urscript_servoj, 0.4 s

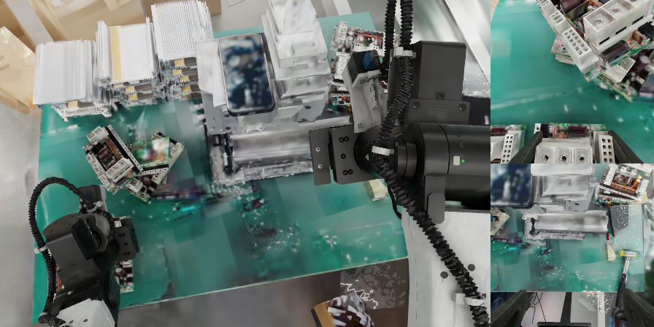R joints -12 76 98 -83 -7 -11, 275 -196 318, 50 1 -87, 1 -100 -1, 94. L joints 15 72 23 3 9 10, 306 206 54, 70 1 -71, 2 -100 0, 62. Camera 62 -15 802, 40 -7 -91, -16 -99 0
servoj([-0.2152, 1.3264, 1.7180, -1.4544, -0.1251, -0.1916]) # right
rq_move(0) # right
servoj([0.2574, 1.2576, 0.3972, 0.0498, 0.1583, 0.1699]) # left
rq_move(88) # left

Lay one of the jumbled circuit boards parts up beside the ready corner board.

servoj([0.2434, 1.3195, 0.3431, 0.1620, 0.1502, 0.1612]) # left
rq_move(127) # left
